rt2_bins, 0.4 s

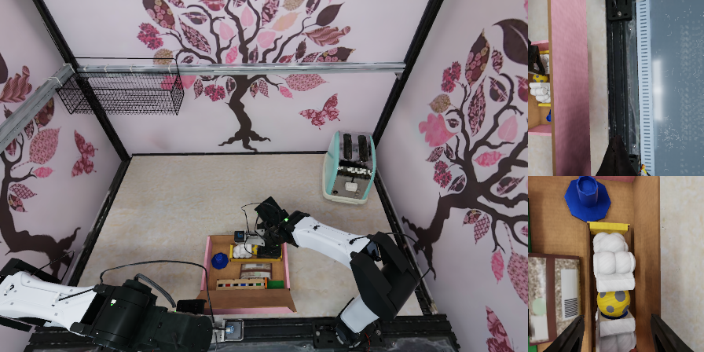R 249 -56 76, 20 38 -90, 98 -1 21, 61. L -20 51 235, 16 -44 -88, -98 3 -19, 0. Camera -143 -54 879, 65 -2 -76, -3 -100 0

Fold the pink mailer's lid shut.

0 126 126 144 128 128 128 88 128 114 127 133 117 128 255
